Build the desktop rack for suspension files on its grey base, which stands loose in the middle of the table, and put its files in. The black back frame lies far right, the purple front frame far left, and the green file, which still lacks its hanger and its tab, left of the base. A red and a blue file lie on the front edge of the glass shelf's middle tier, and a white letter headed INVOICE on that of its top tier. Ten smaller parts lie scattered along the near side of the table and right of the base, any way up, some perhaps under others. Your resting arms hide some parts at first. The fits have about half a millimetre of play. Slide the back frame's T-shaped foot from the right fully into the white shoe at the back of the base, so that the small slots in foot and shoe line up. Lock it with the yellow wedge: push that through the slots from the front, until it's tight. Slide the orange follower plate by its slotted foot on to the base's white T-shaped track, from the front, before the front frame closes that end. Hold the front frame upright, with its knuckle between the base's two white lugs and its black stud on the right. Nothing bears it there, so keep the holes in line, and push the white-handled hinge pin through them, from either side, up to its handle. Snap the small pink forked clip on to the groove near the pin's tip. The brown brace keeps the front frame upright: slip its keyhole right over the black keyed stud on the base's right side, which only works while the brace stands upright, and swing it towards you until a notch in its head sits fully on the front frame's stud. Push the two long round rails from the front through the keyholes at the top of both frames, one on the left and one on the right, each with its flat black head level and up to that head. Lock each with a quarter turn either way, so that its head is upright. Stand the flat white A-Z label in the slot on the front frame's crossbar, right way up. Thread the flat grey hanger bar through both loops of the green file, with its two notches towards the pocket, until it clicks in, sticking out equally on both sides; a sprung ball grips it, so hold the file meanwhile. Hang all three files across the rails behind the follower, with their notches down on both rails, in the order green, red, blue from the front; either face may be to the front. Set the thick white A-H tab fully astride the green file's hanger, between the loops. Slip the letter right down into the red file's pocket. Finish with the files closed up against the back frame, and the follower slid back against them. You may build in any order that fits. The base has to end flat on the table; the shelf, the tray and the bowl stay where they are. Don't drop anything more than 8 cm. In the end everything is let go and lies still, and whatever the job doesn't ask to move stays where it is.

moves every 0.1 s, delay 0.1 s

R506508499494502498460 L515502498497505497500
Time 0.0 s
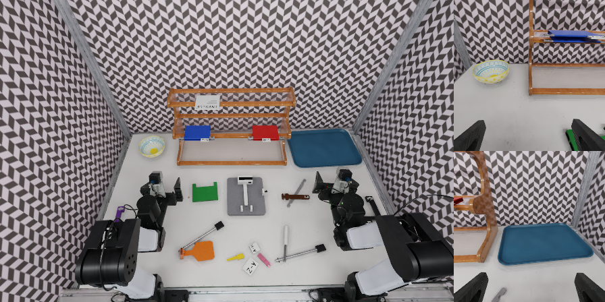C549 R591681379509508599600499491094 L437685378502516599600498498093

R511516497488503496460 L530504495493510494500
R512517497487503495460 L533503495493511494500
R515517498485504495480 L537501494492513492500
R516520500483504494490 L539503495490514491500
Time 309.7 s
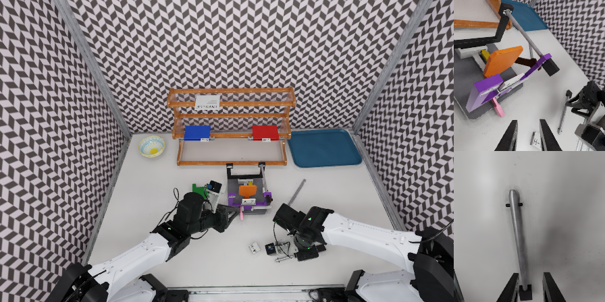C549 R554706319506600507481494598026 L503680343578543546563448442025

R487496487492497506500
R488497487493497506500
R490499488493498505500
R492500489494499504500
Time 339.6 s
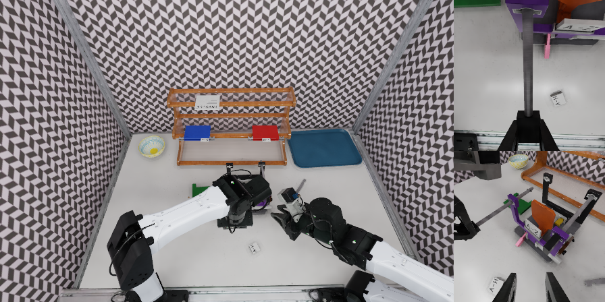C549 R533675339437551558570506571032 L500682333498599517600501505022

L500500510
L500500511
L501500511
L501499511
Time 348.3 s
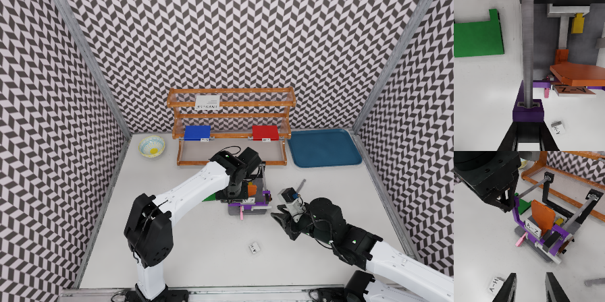C549 R533675339437551558570506571032 L499683354499598517600500502022

L523494502502505473490
L523493502503505469490
L523491502503505467490
L523489502503506466490
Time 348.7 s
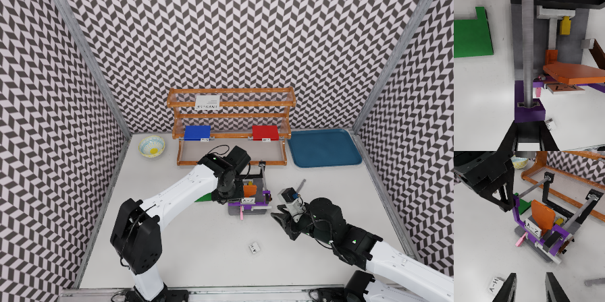C549 R533675339437551558570506571032 L499683354517597518598482502022

L523488502504506466490
L522486502505506466490
L522484502505507465490
L520483502506507465490
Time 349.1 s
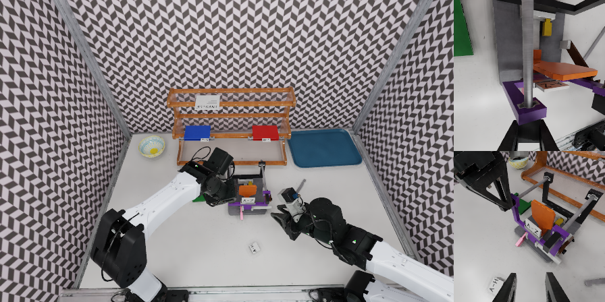C549 R533675339437551558570506571032 L499683354541589518591458503022

L519481503506507465490
L518479503507507465490
L517477503508506465490
L516475503509506465490
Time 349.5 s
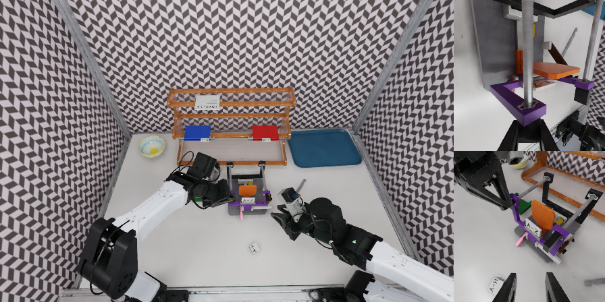C549 R533675339437551558570506571032 L499682354563576519577436503022

L515473504509506465490
L514471505511506465490
L513468505512506464490
L511464505514506464490
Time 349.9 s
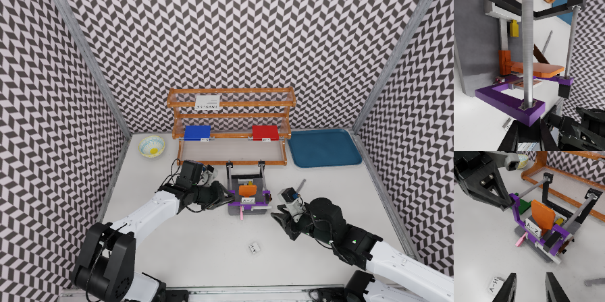C549 R533675339437551558570506571032 L500682354580557520557418504022

L510460506516506464490
L507460504517506466490
L505461503518506467490
L503464501517505470490
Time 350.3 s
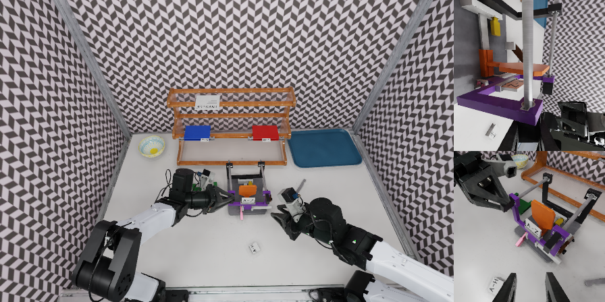C549 R533675339437551558570506571032 L500682354592533521533406504022

L501467499516505473490
L501471497515504476490
L500476495513504479490
L500481495510503485490
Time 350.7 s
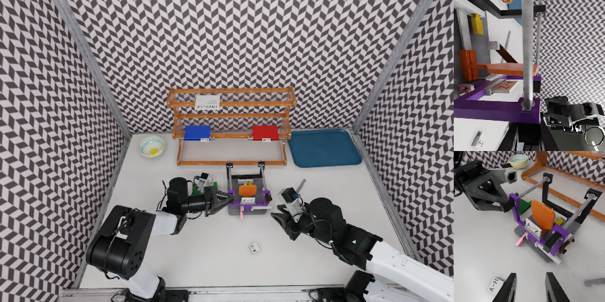C549 R533675339437551558570506571032 L500682354597512521512401502022

L500485495509502490490
L500488495507502494490
L500492495506502496490
L500494495505502497490
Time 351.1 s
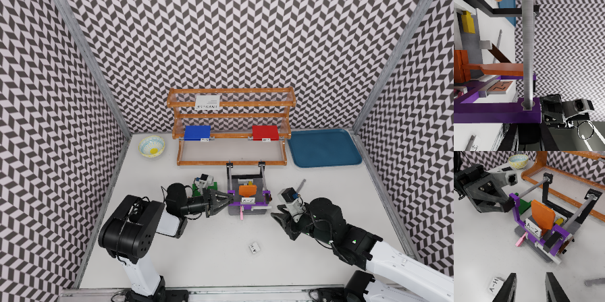C549 R533675339437551558570506571032 L500681354598505521504400502022

L500497495504501497490
L500500495503501498490
L500500495503501498490
L500500495503501499490
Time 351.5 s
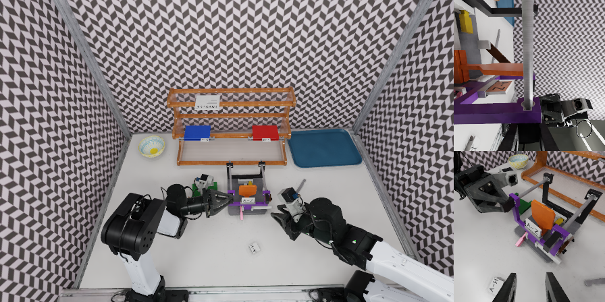C549 R533675339437551558570506571032 L500681354598503520503400502022

L500500495503501499490
L500500495503501499490
L500500495503501499490
L500500495503501499490
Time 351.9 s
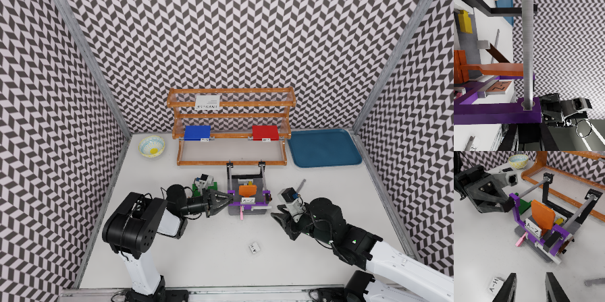C549 R533675339437551558570506571032 L500681354598502520502400501022

L500500495
L500500495
L500500496
L500500496
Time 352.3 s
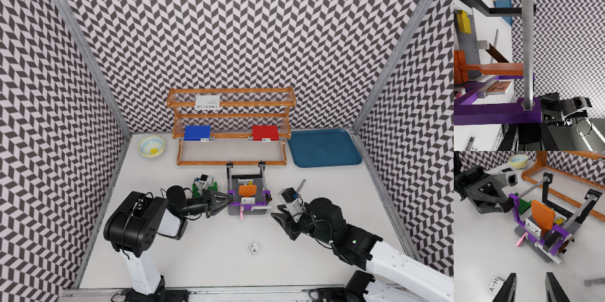C549 R533675339437551558570506571032 L500682354598501520501400500022

L500500497
L500500497
hold
hold
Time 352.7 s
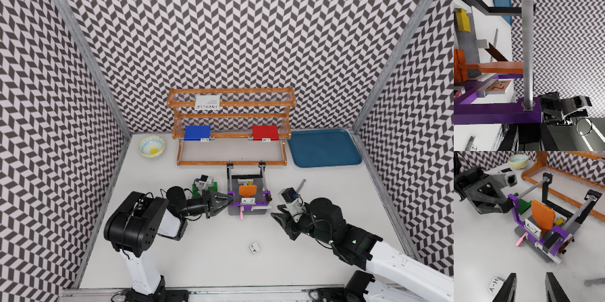C549 R533675339437551558570506571032 L500682353598501520501400500021

L500500499501500500524
L500500500500500500524
L496501499500500500520
L492506497495501501500
L486508496493501501500
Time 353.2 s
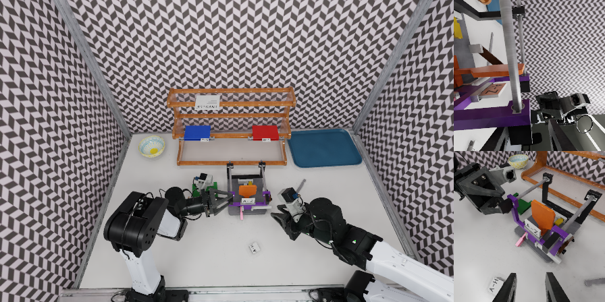C549 R533675339437551558570506571032 L499679354598499522500400493044

L483509493492502501500
L482507490493503501500
L482506488493504501500
L489504490498503502489
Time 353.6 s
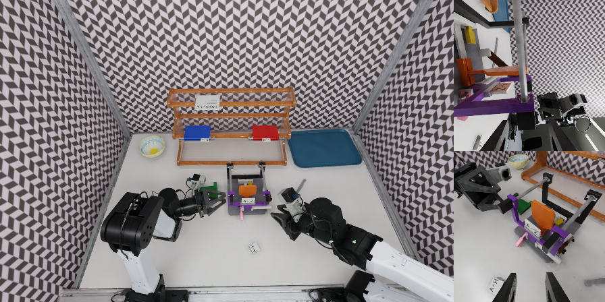C549 R533675339437551558570506571032 L493681355597499525501400494044

L495503492503502503489
L499504494508501504494
L499506497511500505500
L498506500515498506500
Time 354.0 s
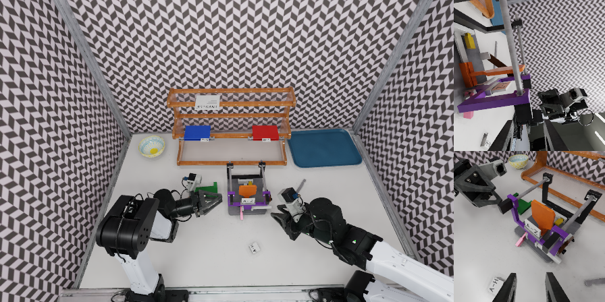C549 R533675339437551558570506571032 L491679354597499525503401483034

L497505503518496507500
L496504506519495508500
L495504508520495508500
L494503509520494509500
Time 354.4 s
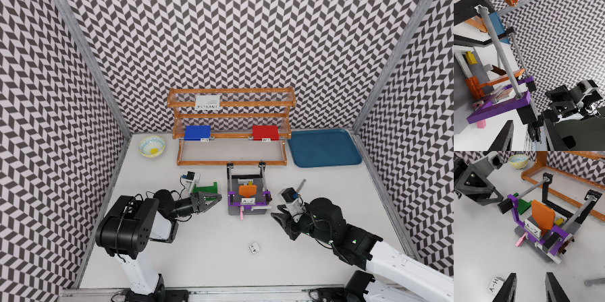C549 R533675339437551558570506571032 L490679355596499528510408461034

L495504511520494509500
L495504512520494509500
L495504513520494510500
L494503516520494510500
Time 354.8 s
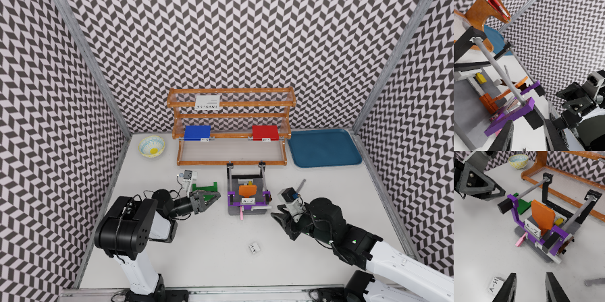C549 R533675339437551558570506571032 L488679358594499534521423440034

L494503517520494511500
L493504518519494511500
L493505518518494511500
L493506519518494512500
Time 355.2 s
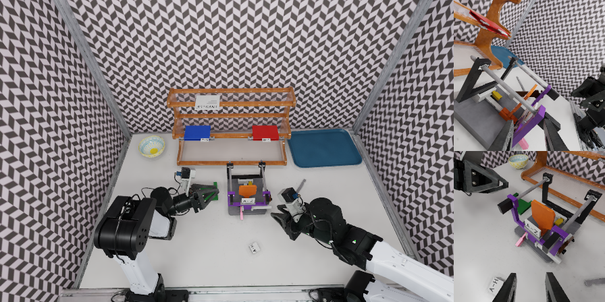C549 R533675339437551558570506571032 L486677362592498540532444423034

L494507519517494512500
L493508520516494512500
L493510520516494512500
L493511521515494513500
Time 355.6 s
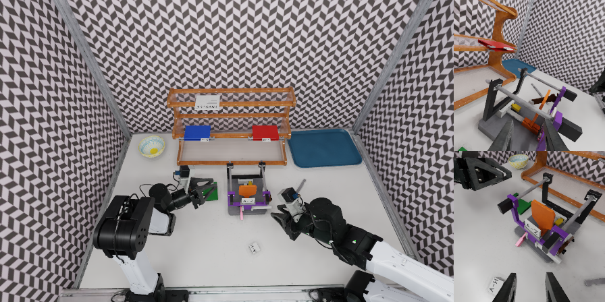C549 R533675339437551558570506571032 L484675367589496545542471414034

L493512521514494513500
L493511521514494514500
L492512522514494514500
L492514522513494514500
